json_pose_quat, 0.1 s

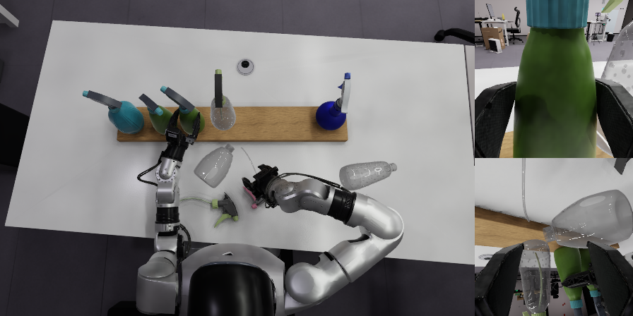R 249 -47 113, 40 43 -81, -59 79 12, 49. L 413 130 122, 96 -27 3, -27 -96 3, 51. Camera 140 -20 859, 20 2 -98, 1 -100 -2
{"right": {"position": [0.249, -0.047, 0.113], "rotation": [0.267, -0.283, 0.909, 0.151], "gripper": 0.049}, "left": {"position": [0.413, 0.130, 0.122], "rotation": [0.108, 0.693, -0.084, 0.708], "gripper": 0.051}}

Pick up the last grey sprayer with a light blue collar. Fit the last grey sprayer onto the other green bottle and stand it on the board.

{"right": {"position": [0.238, -0.056, 0.097], "rotation": [0.230, -0.265, 0.928, 0.124], "gripper": 0.050}, "left": {"position": [0.415, 0.122, 0.114], "rotation": [0.111, 0.689, -0.088, 0.711], "gripper": 0.011}}
